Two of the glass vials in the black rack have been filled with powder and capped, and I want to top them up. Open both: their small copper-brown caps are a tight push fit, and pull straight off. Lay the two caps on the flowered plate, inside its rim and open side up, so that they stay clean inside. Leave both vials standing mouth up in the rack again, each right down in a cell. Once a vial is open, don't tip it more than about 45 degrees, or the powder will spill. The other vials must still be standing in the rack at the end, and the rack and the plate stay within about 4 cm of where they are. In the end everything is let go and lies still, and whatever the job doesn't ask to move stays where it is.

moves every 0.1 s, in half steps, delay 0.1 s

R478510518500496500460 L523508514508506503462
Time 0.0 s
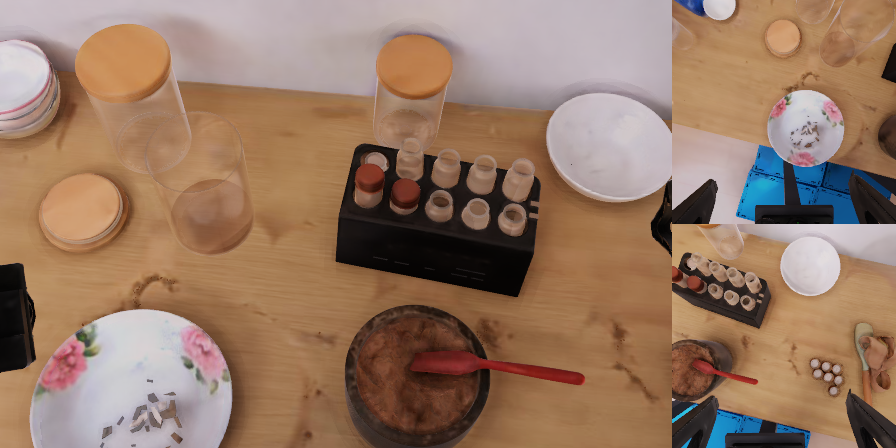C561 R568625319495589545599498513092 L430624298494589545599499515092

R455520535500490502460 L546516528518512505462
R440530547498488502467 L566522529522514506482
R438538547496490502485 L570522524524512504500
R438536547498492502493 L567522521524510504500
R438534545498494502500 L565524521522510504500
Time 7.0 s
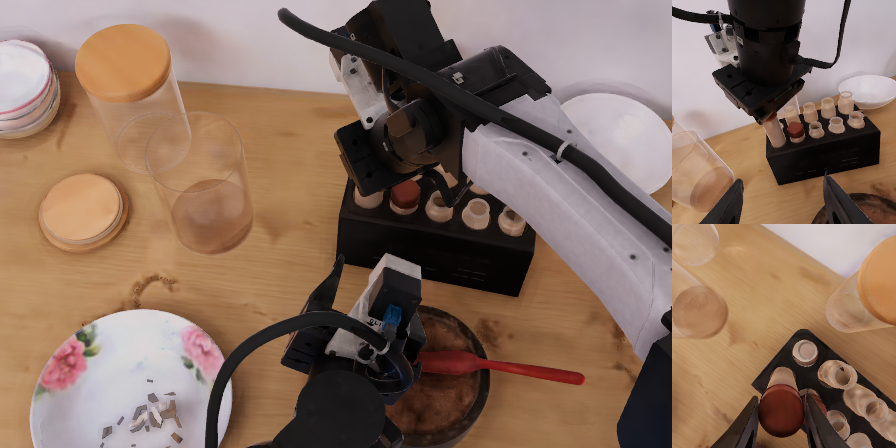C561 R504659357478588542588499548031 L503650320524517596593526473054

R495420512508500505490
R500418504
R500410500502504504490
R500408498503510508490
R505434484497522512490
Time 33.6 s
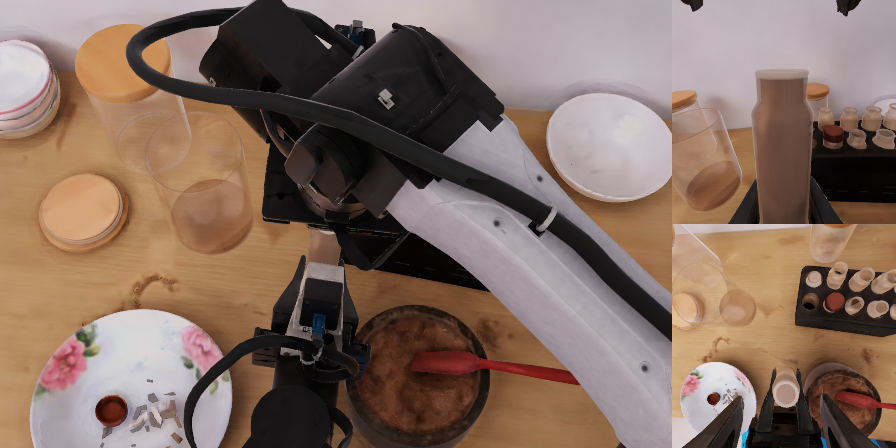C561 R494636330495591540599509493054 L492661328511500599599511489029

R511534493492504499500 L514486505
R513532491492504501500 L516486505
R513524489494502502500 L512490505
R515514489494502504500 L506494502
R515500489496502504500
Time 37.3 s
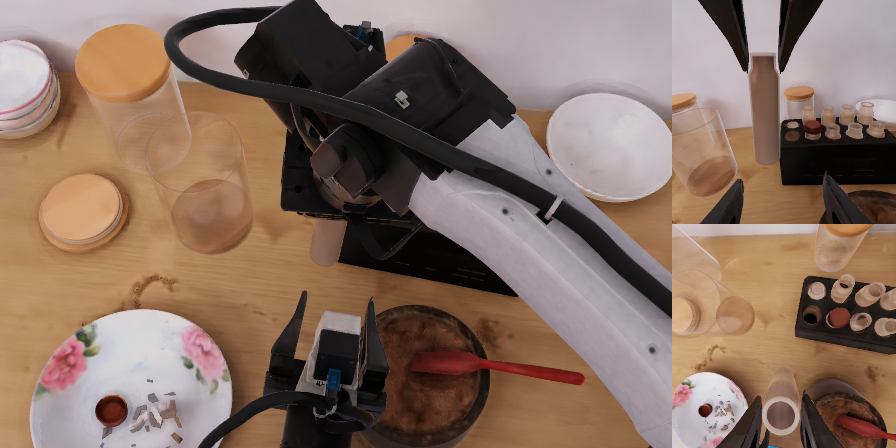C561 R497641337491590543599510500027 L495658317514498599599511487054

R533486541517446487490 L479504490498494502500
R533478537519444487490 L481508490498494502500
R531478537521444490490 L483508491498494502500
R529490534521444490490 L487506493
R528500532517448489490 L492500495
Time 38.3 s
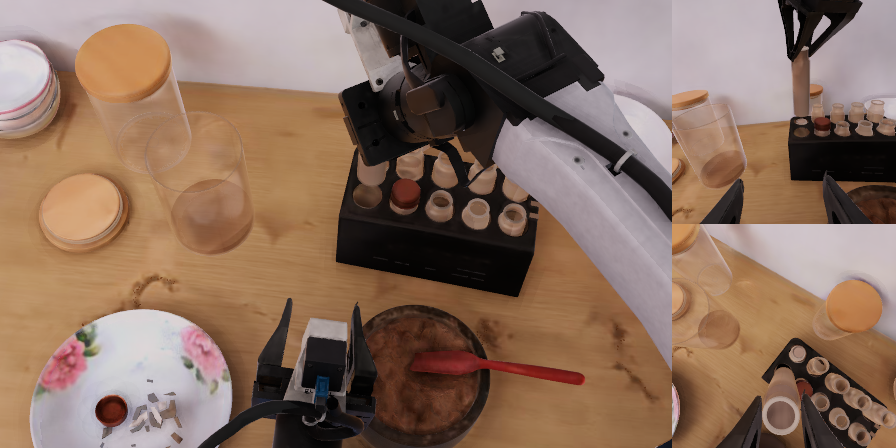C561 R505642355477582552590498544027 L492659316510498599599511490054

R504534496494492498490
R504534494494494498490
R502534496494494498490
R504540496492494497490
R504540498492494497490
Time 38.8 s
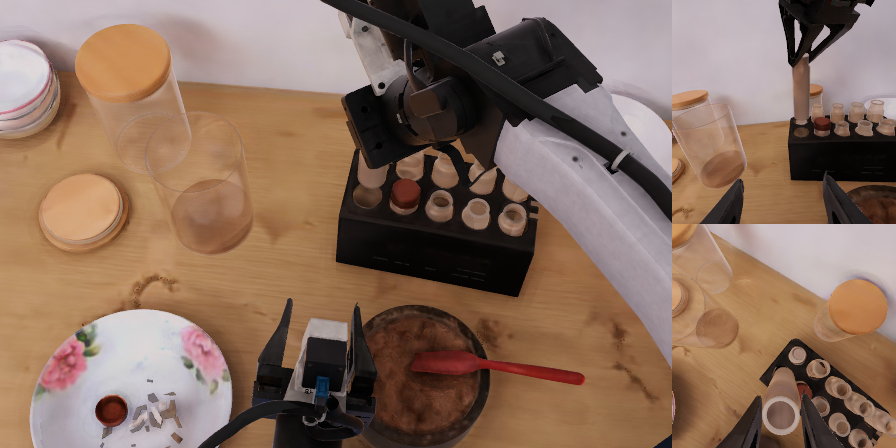C561 R505644356476583551589498546027 L492659316510498599599511490054

R504538498492496497490
R504536496492496497490
R504536494492496497490
R504534496492496497490
R502532496492496497490
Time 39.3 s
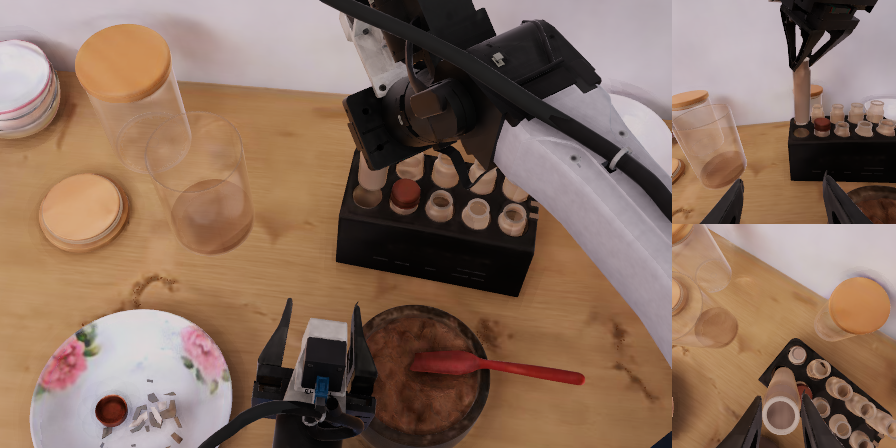C561 R506645356475583550589498546027 L492659316510498599599511490054

R502530496494496498490
R502526496494496498490
R502516496
R500506498
hold
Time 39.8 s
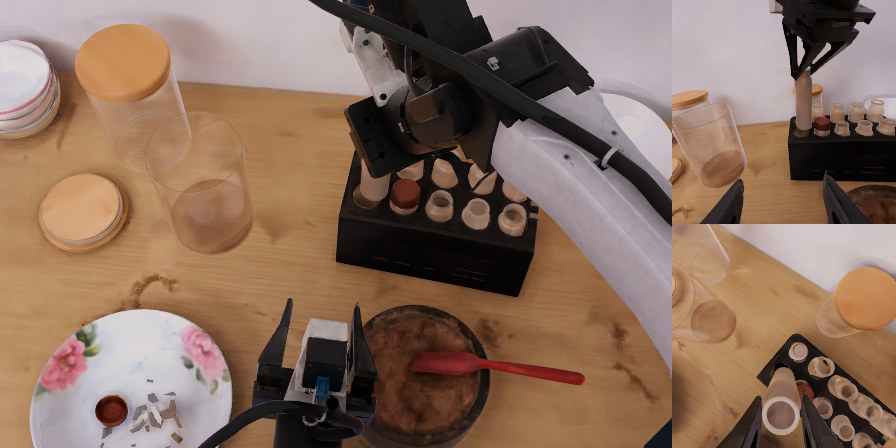C561 R506649356476584548588499547027 L493659316510498599599511490054

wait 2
R498508502498500500490
R494516504496498502490
R494522504
R494524504496500500490
R498520504496500498490
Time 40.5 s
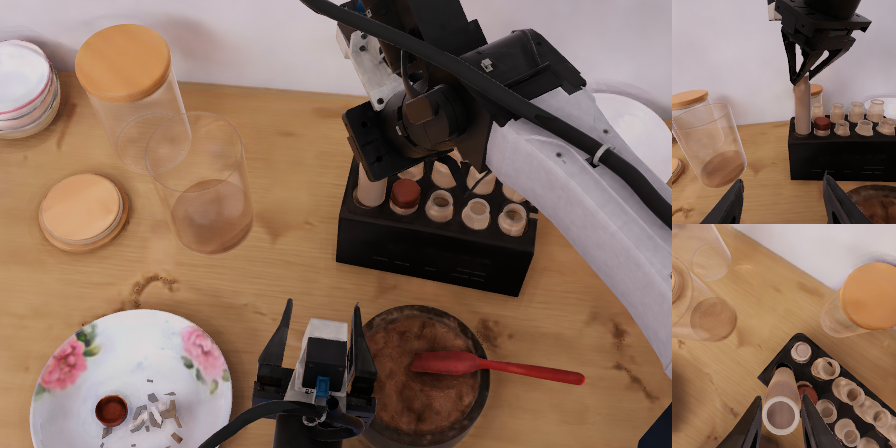C561 R505652356475585546588500548027 L493659316510498599599511490054

R498518504
R498522504494500498490
R498528504494500498490
R498530504492500495490
R498528502492500495490
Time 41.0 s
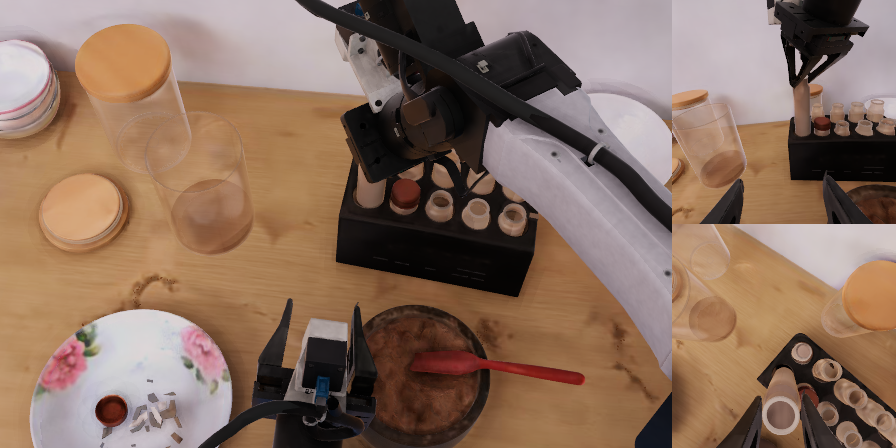C561 R505653356475585545587500548027 L493659316510498599599511490054

R498528504492500495490
R498528502492500495490
R500528502492500495490
R500524500494500498490
hold
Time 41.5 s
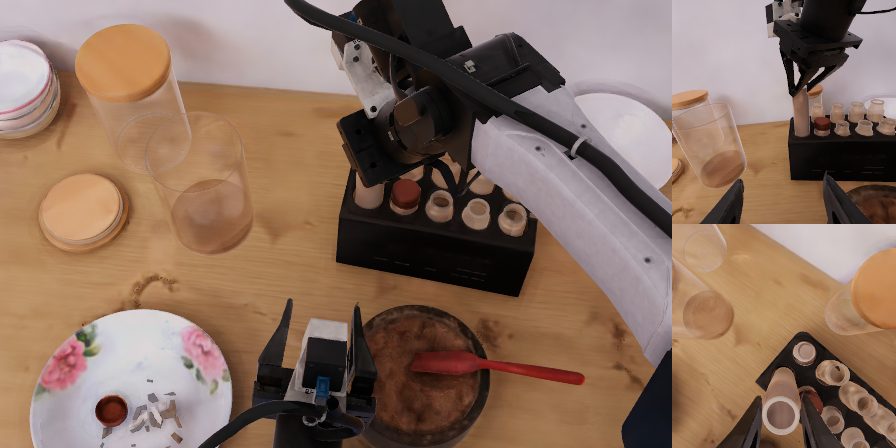C561 R504657357476588542587501549027 L493659316510498599599511490054

R502484498
R502484498
R502484498
R502484498
R502484498
R502486498
R502486498
R502488500
R502494500
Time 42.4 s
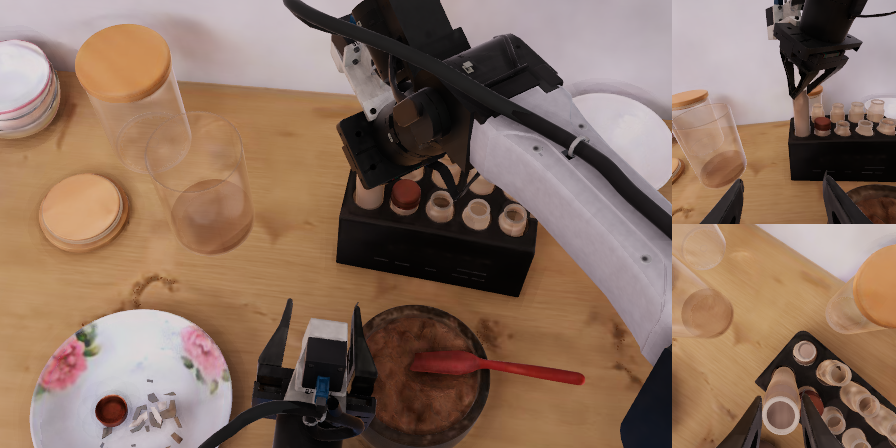C561 R505657357476588542587501549027 L493659316510498599599511490054

hold
hold
hold
R500528502
R500554502
R500570500
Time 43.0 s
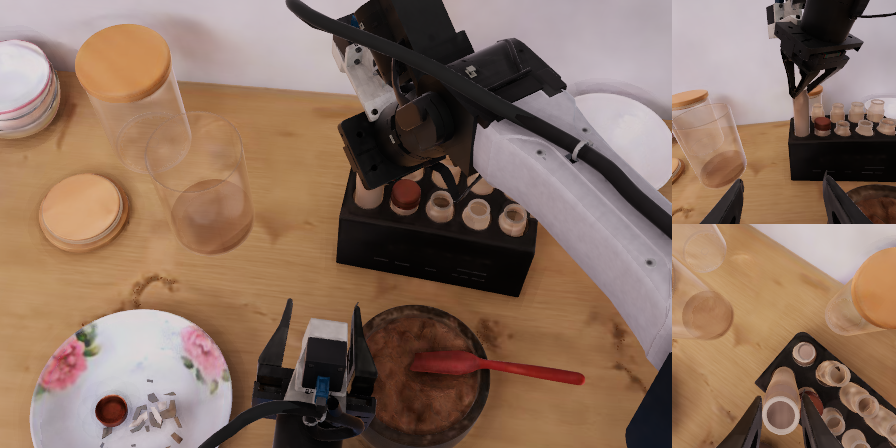C561 R505659357475587543587501549027 L493659316510498599599511490054

R500570498
R500554500500502498490
R500544500
R498528500498502498514
R500516500498502498513
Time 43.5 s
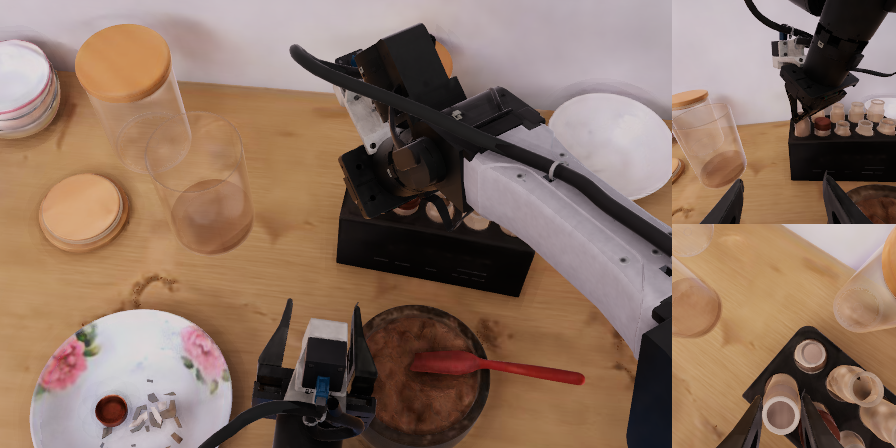C561 R505670356475587543587501549028 L493659316510498599599511490054

R498512502498502498509
R498512502
R498512502
R498512502
R498482502502502500500 L508494505496506506500
R498450504504500502500 L517488509493514509500
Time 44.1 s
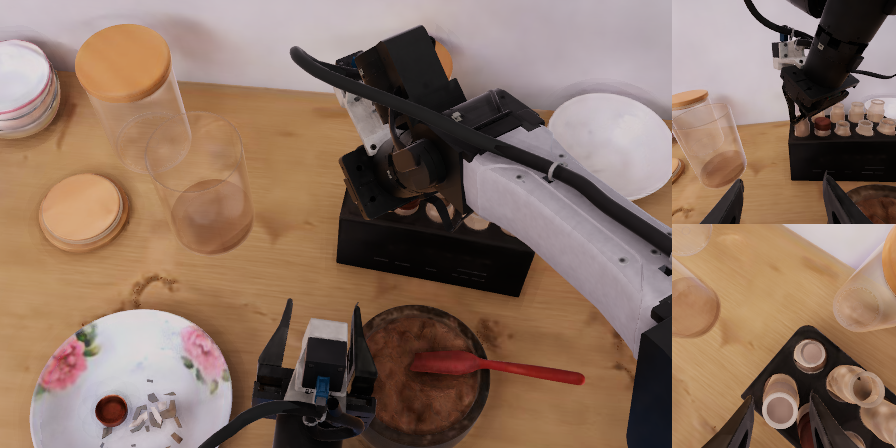C561 R505670357476587543588500548038 L493660316510500599599512490054

R496420506508500505500 L525468514495520508500
R489410515513500507500 L527452516502518500500
R512420505508492503500 L530442522502522500500
R533438491500486498500 L530444524500524504500
R539448491498482496500 L530438524500524502500
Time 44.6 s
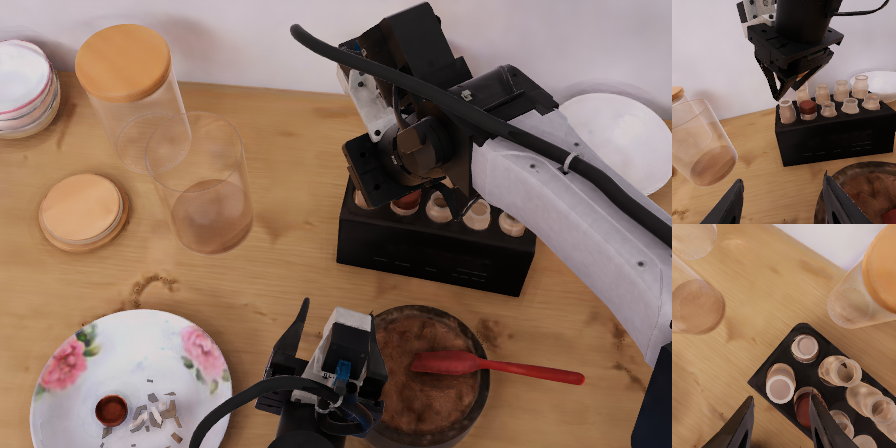C561 R507663355478588541588500548038 L496661317520512597595520478054

R524464500502484500500 L530436520502522500500
R506478502506484502500 L525440516504520498500
R498490502504486504500 L519444516504516498500
R498496500502488504500 L515448515504512498500
R502502496500492502500 L513448515506510498500
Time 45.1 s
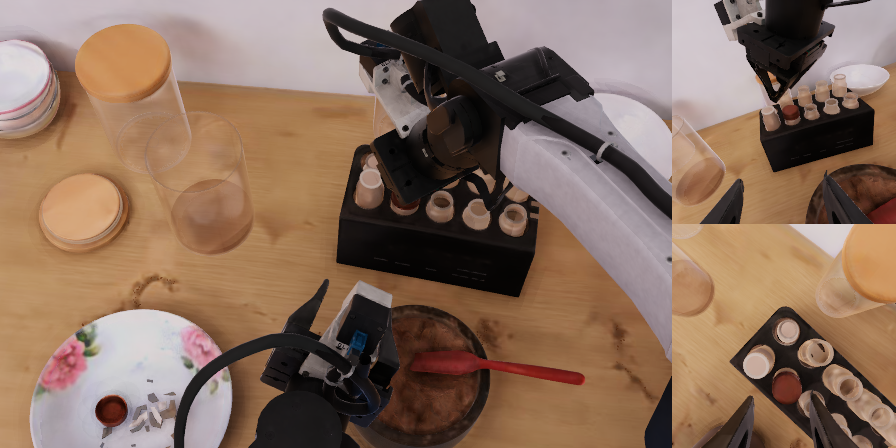C561 R513662355479590538585498552038 L500658318531519593591523465054

R500508496500492502500 L509448515506508496500
R500510496500492502500 L507450515506508496500
R502508496500492502500 L507450515506508496500
R502506496498494504500 L505450514506506496500
R498500498500494504500 L503452514508504497500
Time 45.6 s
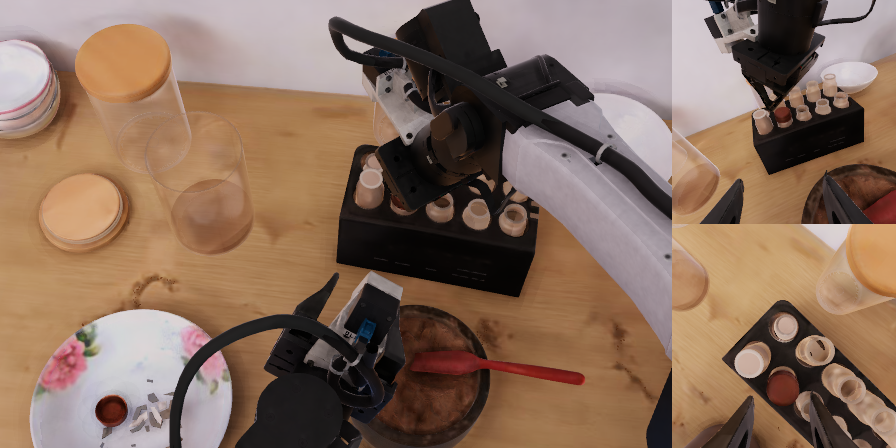C561 R514665354479591537584498554038 L502657319536522591588524459054

R496496498500494504500 L501452512510502495500
R494496498500494504500 L499456512510500495500
R494496498500494504500 L499456514508500495500
R494496498500494504500 L497456514508498495500
R496496498500494504500 L499464510508500495500
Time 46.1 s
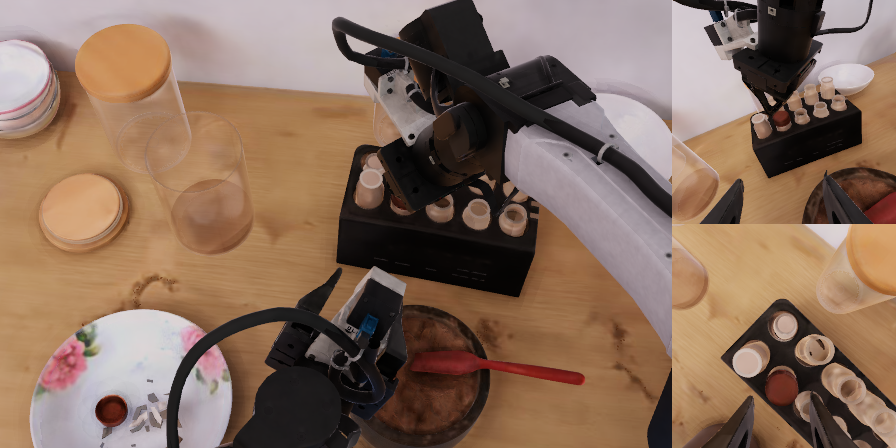C561 R514665354478591536584498554038 L503654319537521590588524458054

R498496500 L500480504
R498496500 L500494502
L500496502
L500496502
L500496502
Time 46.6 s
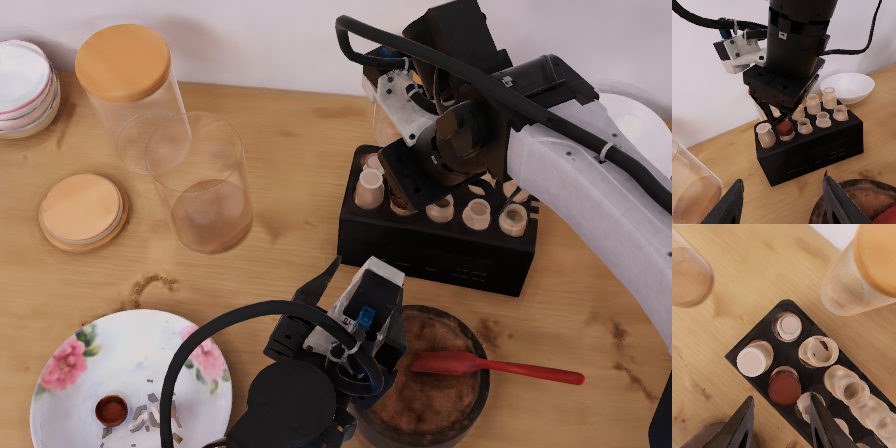C561 R514665354476591535583500556038 L502651320538518591588524459054

hold
hold
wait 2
R502510500
R502522502
R504522498
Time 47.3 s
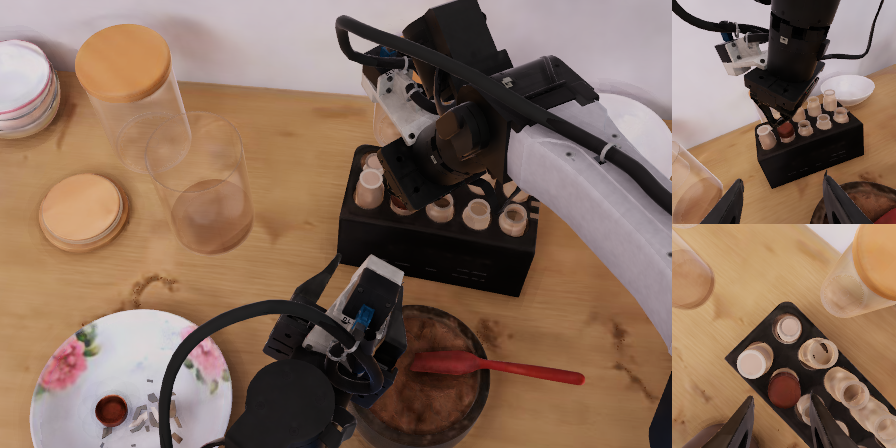C561 R514665355476590536583500556038 L502651320538517591588524459054

R506526496
R504526498
R504528498
R504522498
R504522498
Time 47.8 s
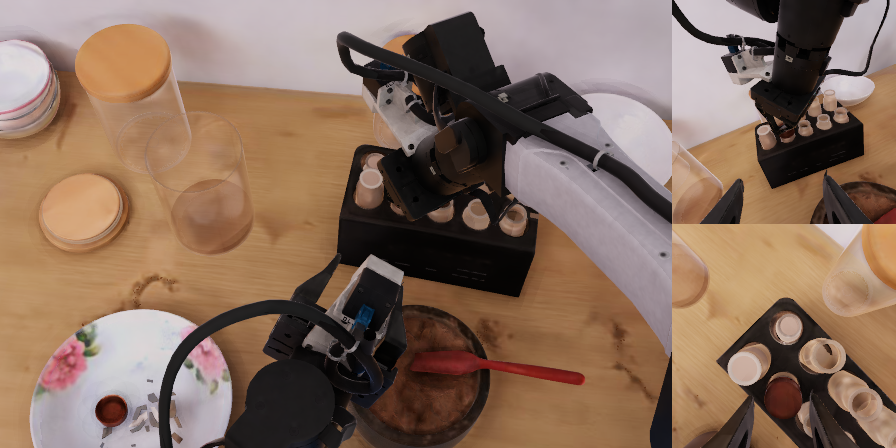C561 R514669355476590536583500556038 L502651320538517591588524459054

R504524498
R504528496
R504528498
R504524498
R504520498
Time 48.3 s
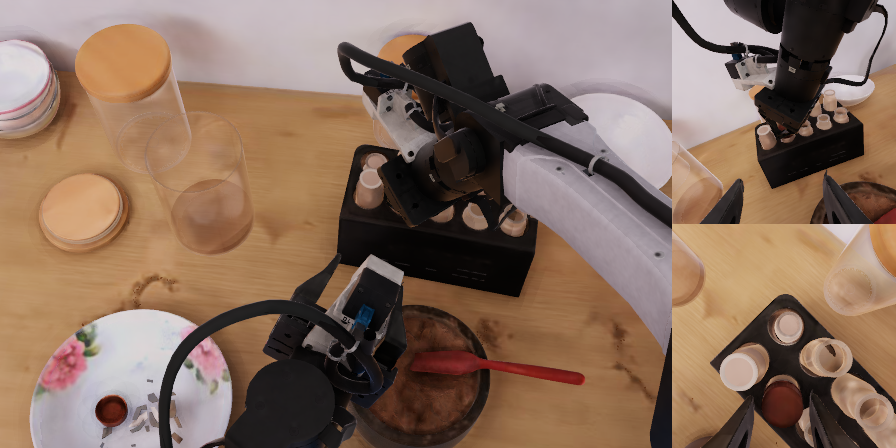C561 R514672355476590537583499556038 L502651320538517591588524459054

R502518496
R502516498
R502516498
R502516498
R502514498
R502512498
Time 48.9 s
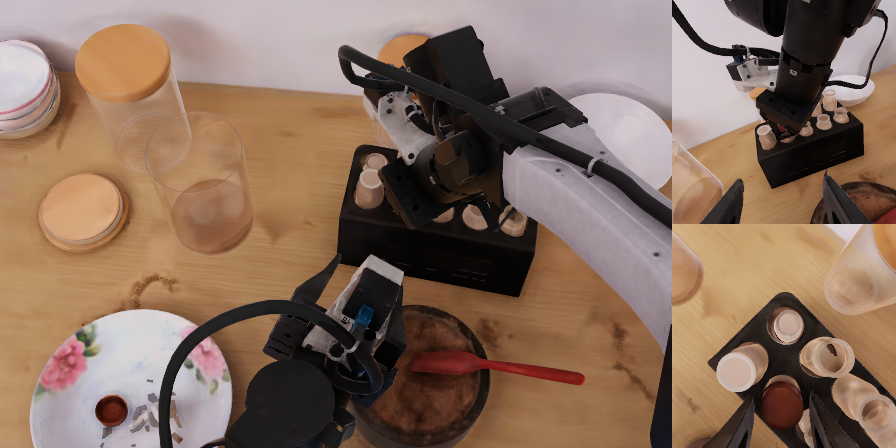C561 R514672354476590537583499556038 L502651320538517591588524459054

R502512500
R500512500
R500510500
R500510498
R500510500
R500508500
R500506500
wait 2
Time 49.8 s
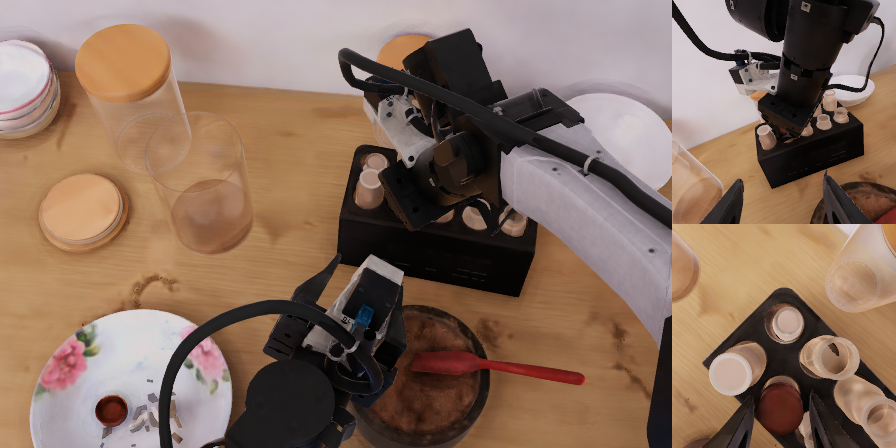C561 R514674354476590536583500556038 L502651320538517591588524459054

hold
R500500500500500500480
R500498500502500500480
R500500500502500500488
R500500500500500500488
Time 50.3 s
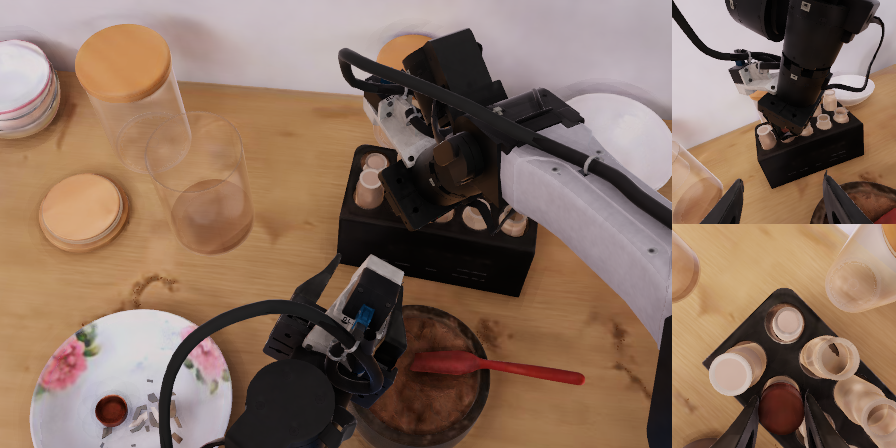C561 R514674354476590536583500556031 L502651320538517591588524459054

R500500498500500498488
R498472504502500500490
R495444510506500500490
R495416512506500502490
R493394517512500503490
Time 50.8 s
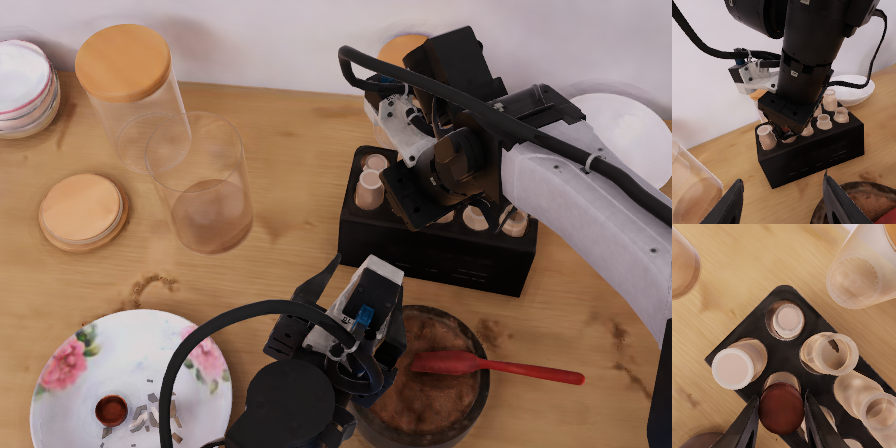C561 R515672354477591534583500556031 L502651320538517591588524459054

R493388517512500503490
R493388515510500503490
R493384515510500503490
R493390513510502503490
R493410507506506502490
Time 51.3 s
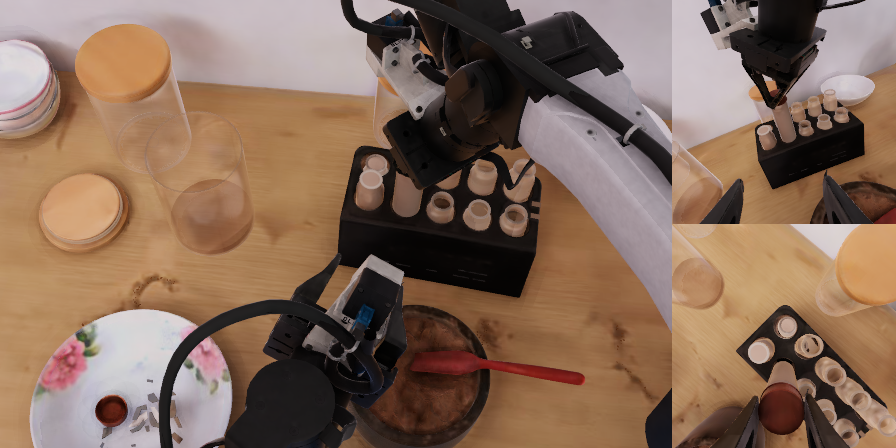C561 R515653354477591534583500556031 L502651320538517591588524459054

R492424501502510504490
R493446491496524506490
R491464485491534509490
R492474479489544511490
R488476475487548513490
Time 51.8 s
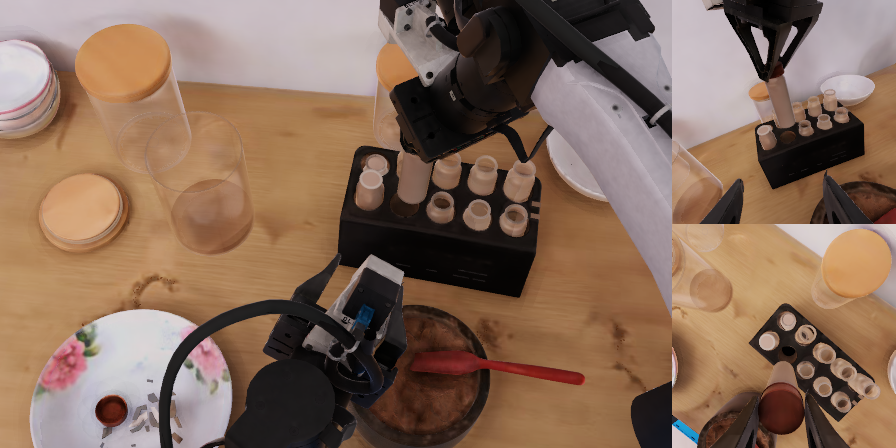C561 R515644351478592531588505548031 L502651320538517591588524459054

R486474471487550513490
R486468471489552513490
R486466471491554513490
R488462469491554513490
R491458467491556513490
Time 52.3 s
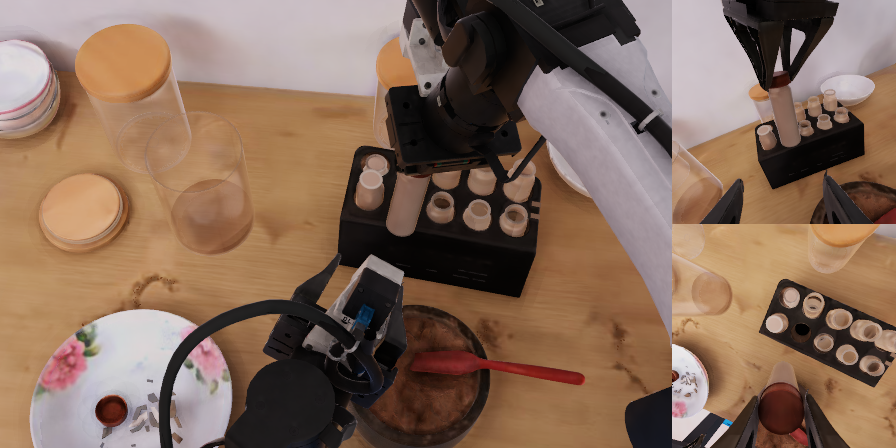C561 R514645344481595523597515519031 L502651320538517591588524459054

R491454467493556513490
R489450467495554514490
R489448465495554514490
R489444463497554514490 L507498519
R489440465499552516490 L511496535
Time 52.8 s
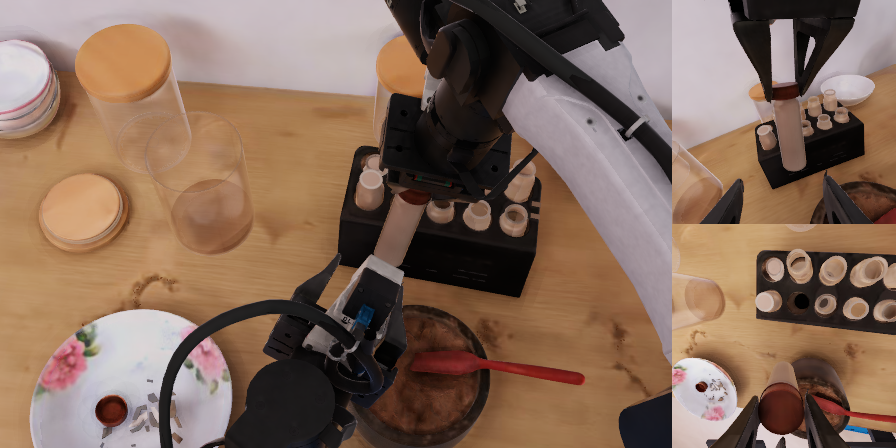C561 R513646338484598515597518486031 L503651321538517591588524459054

R492440473503540514490 L512498531
R493444481507526511490 L512502525
R495450488509514509490 L512504523
R493452489511508507490 L510504525
R493452491511504507490 L508506521
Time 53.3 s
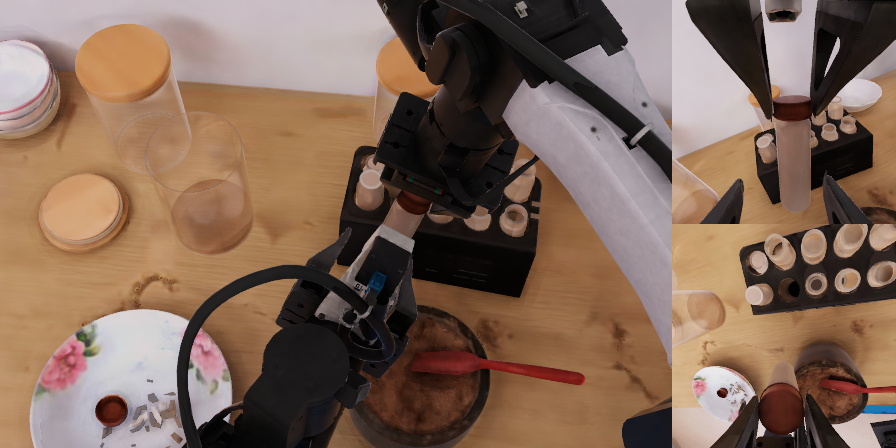C561 R513644335485598514592519467031 L505651327537517591588523459054

R493452491511502507490 L507502515
R494458494512502505490 L507502513
R498474494508502503490 L507502513
R500490498 L507504515
R502504502 L507506515
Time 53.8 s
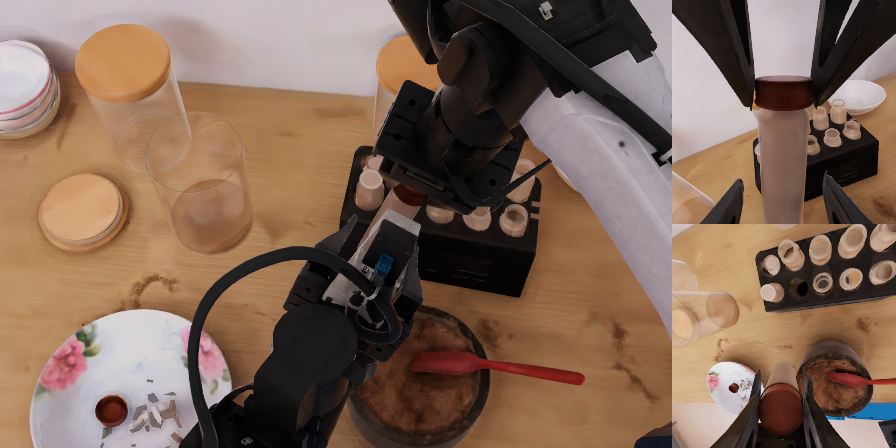C561 R512638333481596519591524466031 L506651331538517591588523459054

R502506502 L505504510
R502508502 L504502504
R502508504
R502508504
R502508502
R500506502
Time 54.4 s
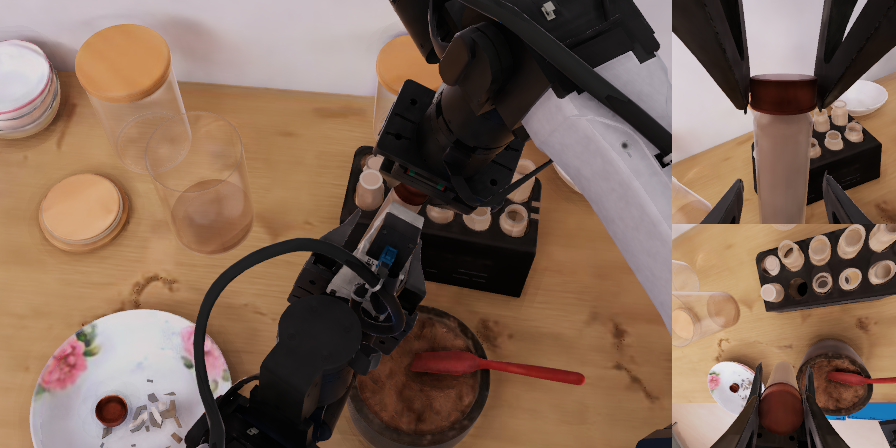C561 R512637333481596519591524466031 L507652332538517591588523459054

R500508502
R500506502
R500506502
R500506502
R500506502
R498506502
R500506502
R500504502
hold
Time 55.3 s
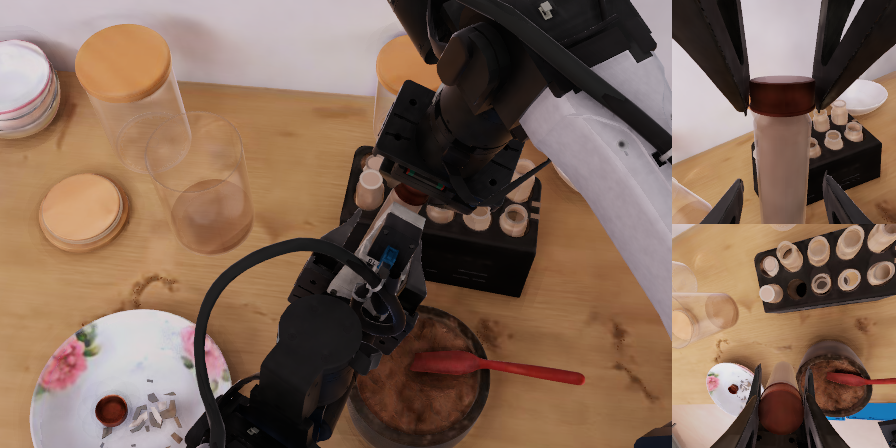C561 R512638333482597519591524466031 L507652332538518591588524459054

hold
hold
hold
L500500500500498500460
L500500500500498500460
L500500500498498500481
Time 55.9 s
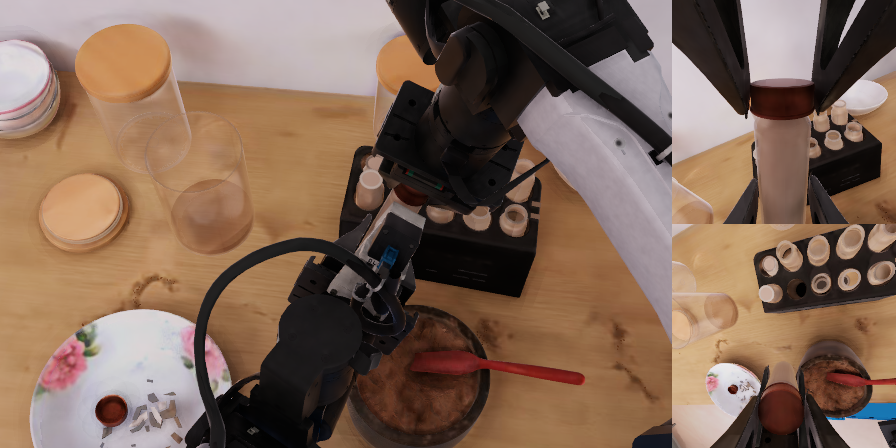C561 R512638333482597519591523466031 L507652332538518591588524459031

L500500500500500500486
L500500500500500500486
L500502498498500500486
R498500500500500502524
R498500498500498502524
R498500498500498502515
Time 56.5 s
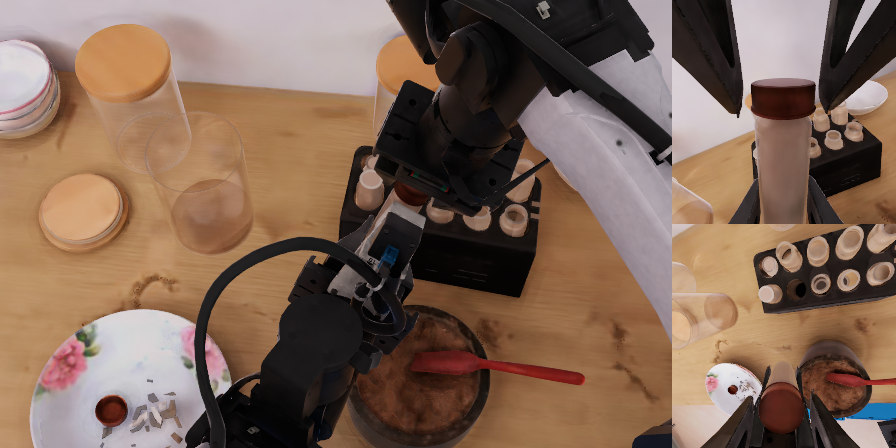C561 R512638333482597519591523466046 L507652332538518591588524459029

hold
hold
hold
R492498499493508511500 L496496502502500496490
R486494501486518525500 L492498505505498492490
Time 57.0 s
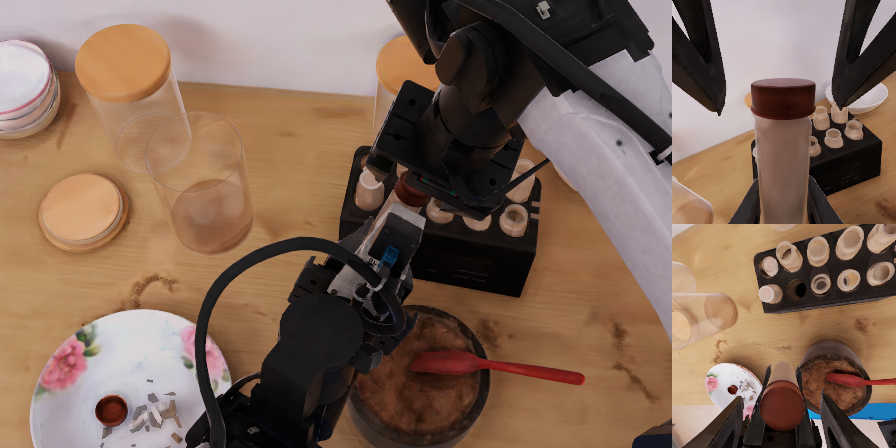C561 R512638333482597519591524466054 L507652332538518591588524459029

R480490504481526535500 L487498509507496489490
R481486511479534540500 L481510511503496486490
R479482510475536542500 L479520508501496486490
R477482508473534542500 L480524504499496486490
R477478510471534542500 L484524503499498486490
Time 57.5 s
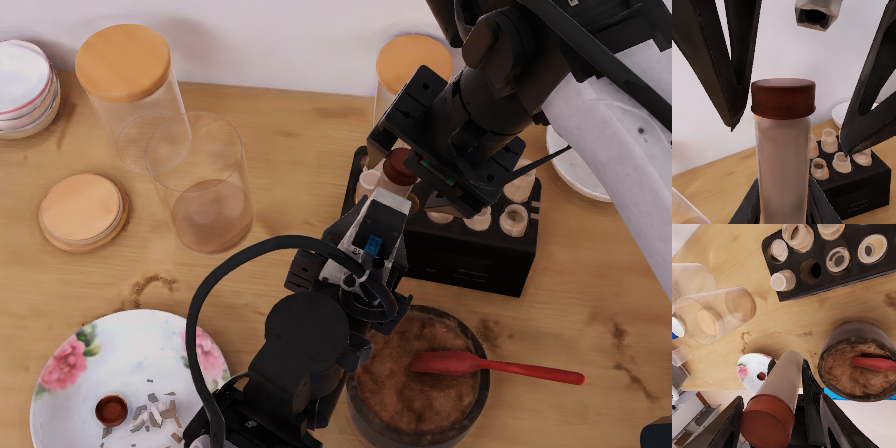C561 R509636334465593513579536451054 L505647335536506593591518463029

R477474510471532542500 L486522503499498484490
R479470512470532544500 L488514503499498484490
R481468513470532544500 L490512503499496482490
R483464513468530544500 L492506505500496480490
R485464509465528541500 L493502509502494480490
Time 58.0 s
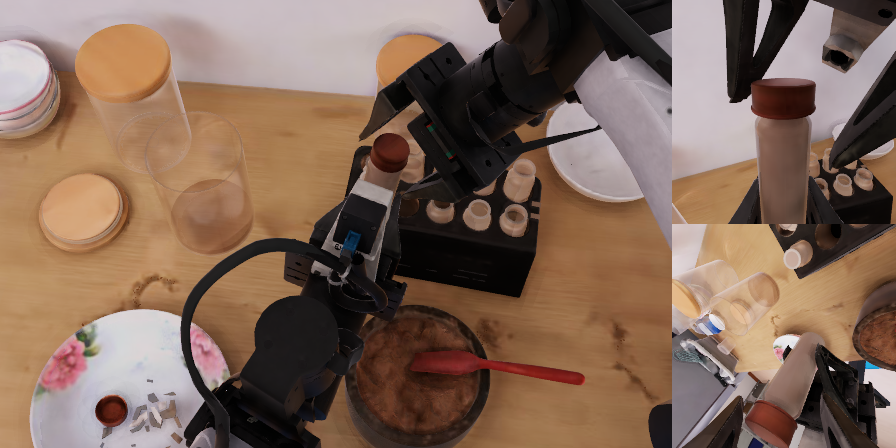C561 R506632336445583507558544432054 L505644337536496593593509465029

R487462511465526541500 L497492512504494478490
R489458511464524543500 L499482516506492476490
R491454511464524543500 L503470518508492475490
R493452513466522543500 L505466518508492475490
R495450512465520541500 L511464515508492473490
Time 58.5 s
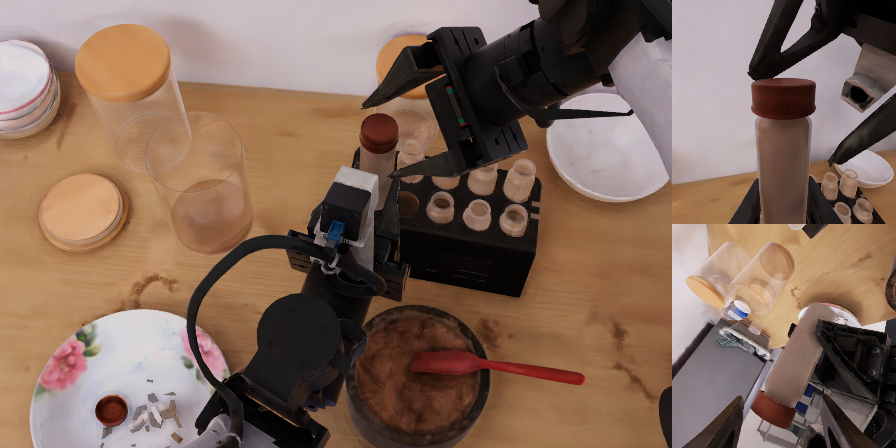C561 R504625337427569503536541416054 L505639340531486594595497469029

R499450510463518541500 L519462514508494473490
R501446512463516541500 L525460514508494473490
R505444512462516543500 L527458514510494473490
R509442513462514543500 L531454513510492471490
R511442509460510543500 L533456513510492471490
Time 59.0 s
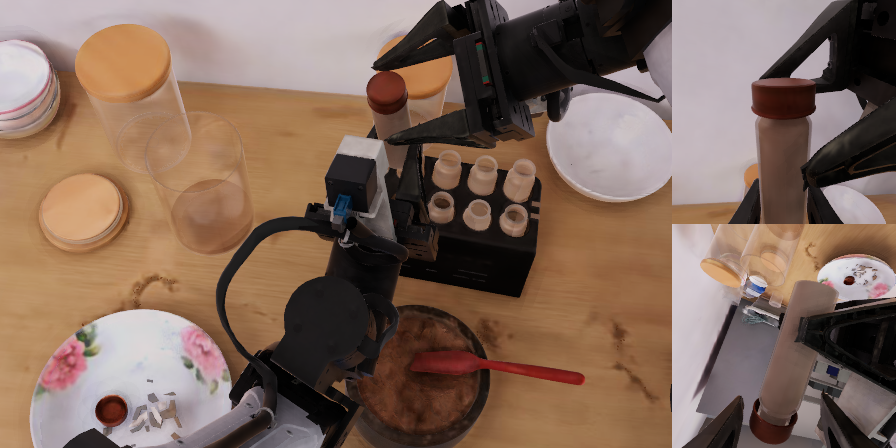C561 R505616340413550501517531406054 L509628344524473593594483471029

R515442507461508541500 L537456513508492471490
R517440507463506541500 L537456513508492471490
R512456505471504532500 L525476508506494480490
R506470502480502520500 L512496503501496490490
R502484500485500513500 L502510500
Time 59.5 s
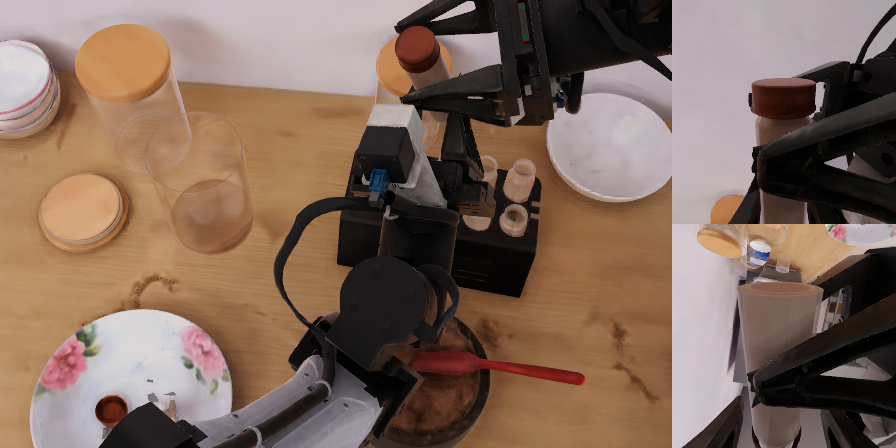C561 R507608341405531498507517402054 L515618347514463592591470473029

R504490500489500509500 L504510500
R504494502491502507500 L506510498
R506496502492502505500 L508510499
R506500500492502503500 L508510499
R504500498494500502500 L506506498
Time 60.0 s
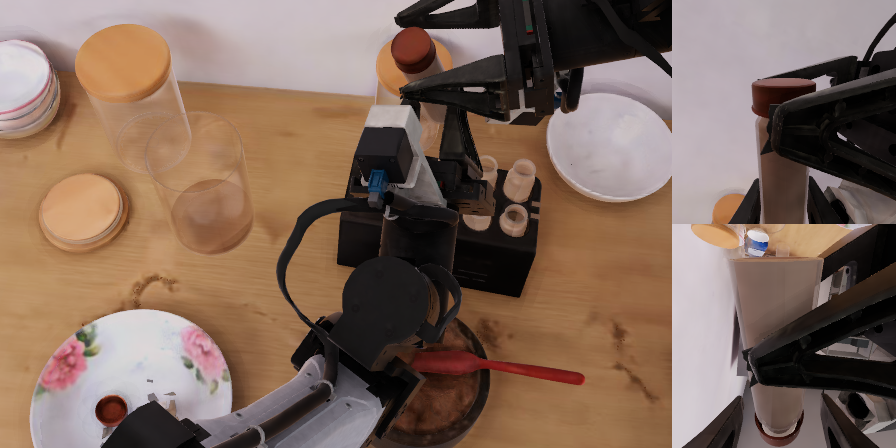C561 R507606342404527498506514401054 L515619347513463592592469475029

L504502498
hold
hold
hold
hold
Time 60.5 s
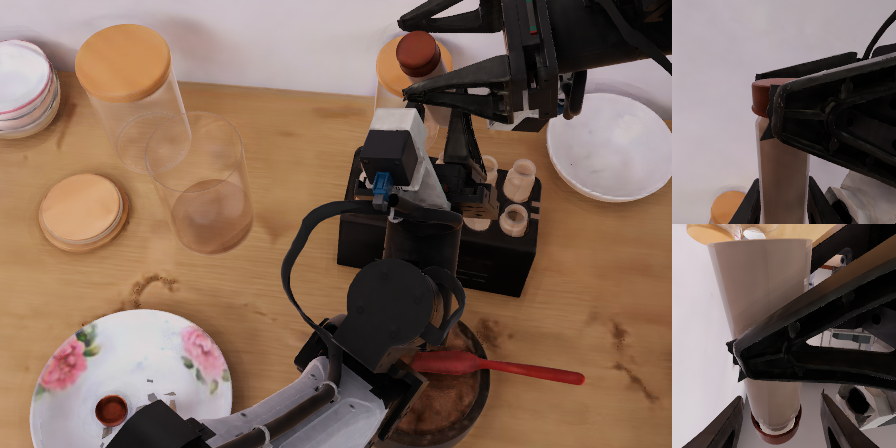C561 R508606341404526497506510401054 L516619347513464592591468474029

hold
hold
hold
hold
hold
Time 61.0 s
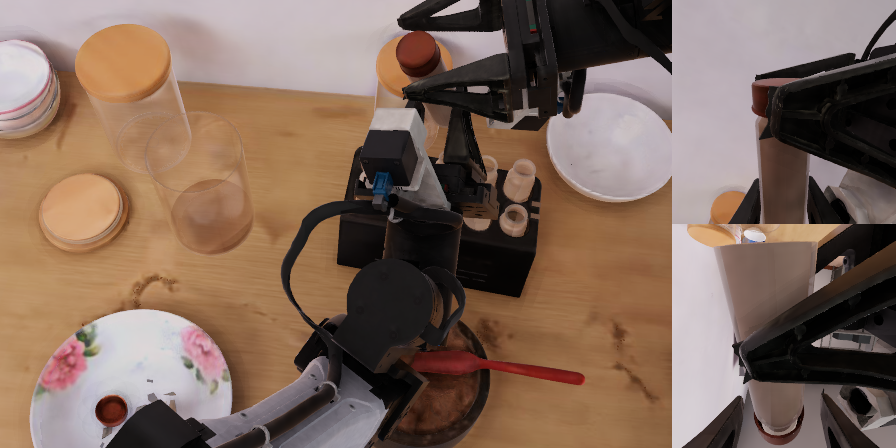C561 R508606341404526497506511401054 L516619347513464592591468474029

hold
R500500500500500500460
R500500500500500500460
R500500500500500500482
R500502500500500500485
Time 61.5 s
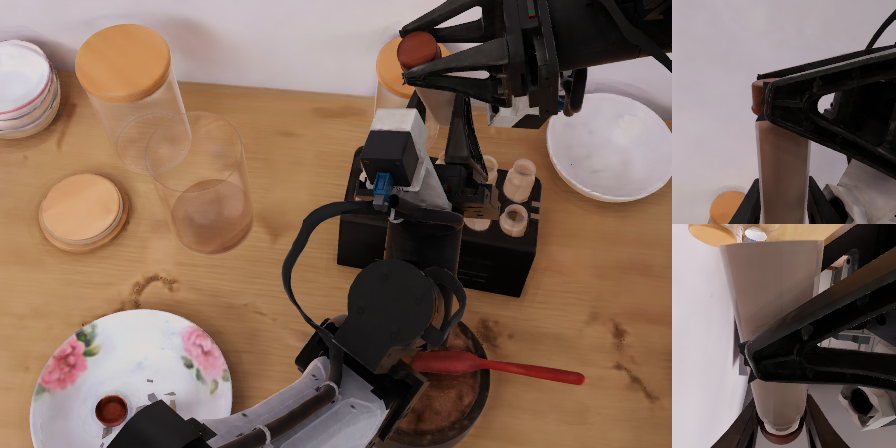C561 R508606342403526497506511401031 L516619346513464592591468474029

R500502500500500500485
R500502498500500500485
R496496498 L500508502
R494490498 L504516502
R492482495 L508524505
R490476495 L508530505
R488474495 L510534505
R487470493 L512542503496500504490
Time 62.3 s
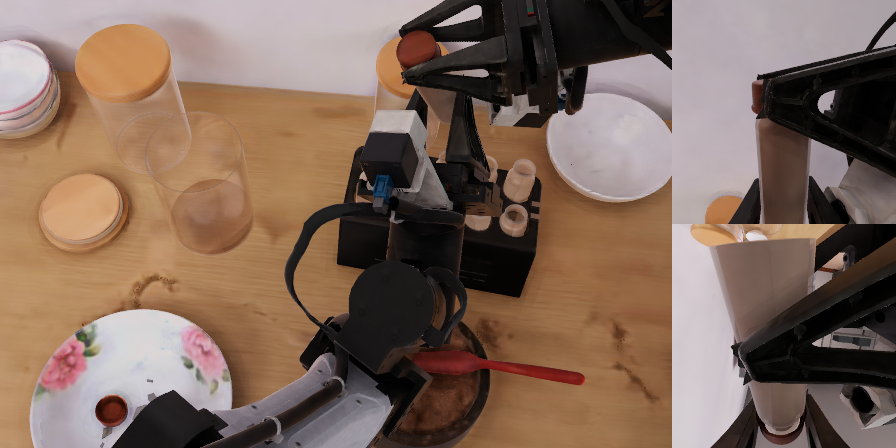C561 R508606342404528498506511401031 L516619347512461591590467474029

R487466493 L514548503494500506490
R487462491 L518556503491502507490
R487458491504498506490 L520560504489502509490
R489458491505498508490 L520562504489504511490
R489458489505496510490 L520562502487504513490
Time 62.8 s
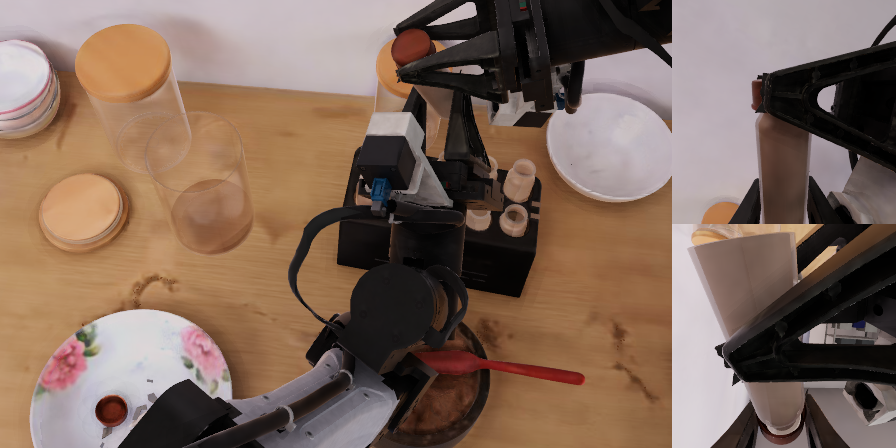C561 R507605342405531498505508400031 L516618347509458590590464474029

R489458489507496511490 L520560502487504513490
R491464489507496509490 L516552499489502511490
R491482489502496506490 L506534496493502509490
R493484491 L502528496493502507490
R495486492 L504522498496502506490
